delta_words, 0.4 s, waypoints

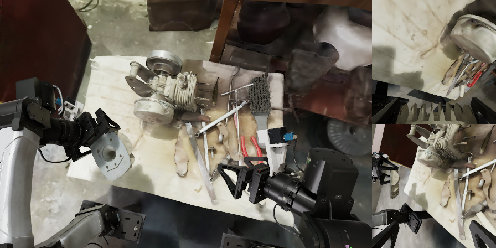R 115 506 54, -63 61 48, 76 60 25, 95. L -223 584 136, 43 90 10, 75 -42 51, 94. Camera 751, 0 96 29, 100 0 0

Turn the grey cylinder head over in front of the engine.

R left 23 up 9 near 5 tipnear 12 cw 3 tipleft 19 L right 59 up 35 near 11 tipaway 13 ccw 3 tipright 21 close 41
